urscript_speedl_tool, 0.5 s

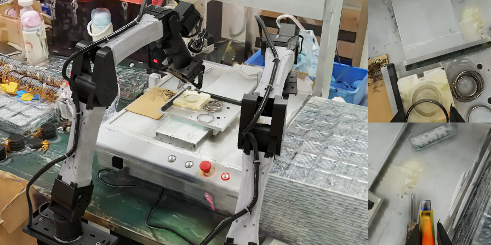R 241 736 1333, 2 85 52, 100 0 -4, 18. L 22 705 1377, 34 88 33, 70 1 -72, 46. Camera 955, 0 52 85, 100 0 0

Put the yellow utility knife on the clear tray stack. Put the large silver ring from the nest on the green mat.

speedl(in_tool([-0.015, 0.007, -0.013, -0.02, 0.03, 0.03]), a=5) # right
rq_move(241) # right
speedl(in_tool([-0.021, -0.006, -0.011, 0.01, -0.01, -0.03]), a=5) # left
rq_move(166) # left
